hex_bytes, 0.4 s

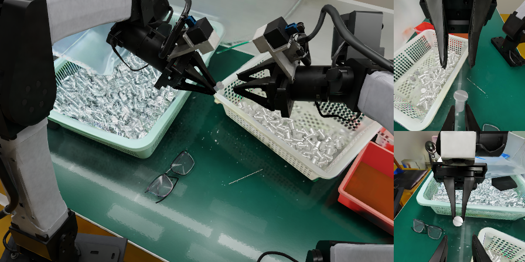R 79 399 386, -88 33 35, 37 -1 93, 27. L 23 429 405, 82 47 -32, -36 0 -93, 10. Camera 611, 0 82 58, 100 0 0

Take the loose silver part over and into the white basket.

80B7FB7FA800800800B528047FE8007FB7FC7FBF13
